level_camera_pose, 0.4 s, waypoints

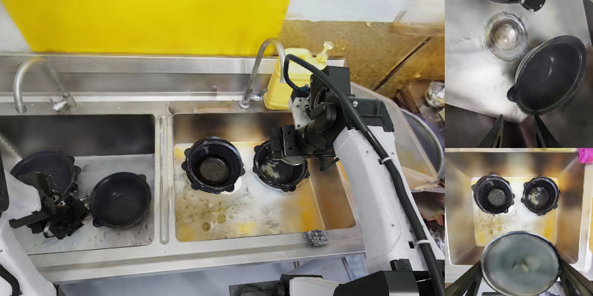R 220 534 343, -3 94 35, 99 -1 11, 87. L -301 863 270, 25 93 29, 57 -38 73, 35. Camera 1000, 10 84 53, 99 -12 0
R555634336497594535599499511087 L425716318525593529557462573035

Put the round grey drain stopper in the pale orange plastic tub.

R584620342503585552600500495070 L425716317525593528558462572036
